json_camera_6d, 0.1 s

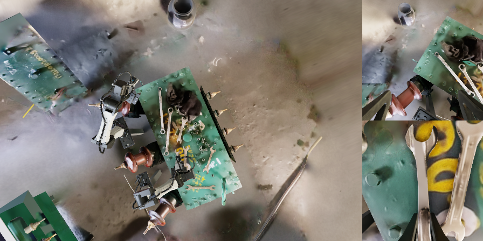R -14 314 1978, -1 -29 96, 100 -9 -1, 18. L -281 -179 1692, 31 -39 87, 82 57 -4, 94. Camera 2001, -3 -4 -100
{"right": {"position": [-0.014, 0.314, 1.978], "rotation": [-0.088, -0.954, -0.288, 0.996, -0.088, -0.015], "gripper": 0.018}, "left": {"position": [-0.281, -0.179, 1.692], "rotation": [0.479, -0.722, -0.499, 0.820, 0.570, -0.038], "gripper": 0.094}}

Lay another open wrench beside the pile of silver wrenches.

{"right": {"position": [-0.017, 0.311, 1.958], "rotation": [-0.096, -0.953, -0.288, 0.995, -0.096, -0.015], "gripper": 0.033}, "left": {"position": [-0.282, -0.179, 1.692], "rotation": [0.480, -0.722, -0.499, 0.820, 0.571, -0.038], "gripper": 0.094}}
